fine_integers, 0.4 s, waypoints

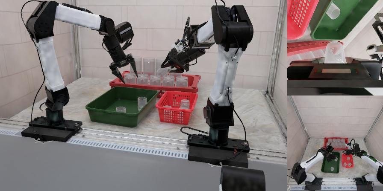R 312 -72 201, 33 77 -55, -52 63 57, 40. L 220 68 172, 9 -44 -89, -26 86 -45, 59. Camera -870 -264 489, 92 23 -33, 24 -97 0
31243,-7213,20147,-4839,23185,10463,3970,22007,6769,17225,-4267,29975,-7189,5873

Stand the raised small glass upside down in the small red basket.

32512,-9447,15275,-8755,25826,4753,2850,16162,9763,10643,-463,29198,-147,5812
